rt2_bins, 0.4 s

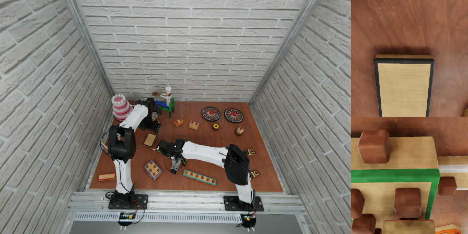R 256 30 80, 49 -15 -86, 29 96 0, 31. L 391 223 94, 1 -1 -100, -29 -96 0, 85. Camera -115 67 889, 62 0 -79, 1 -100 1

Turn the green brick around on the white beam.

0 128 128 128 128 128 129 255 128 128 128 128 128 128 19
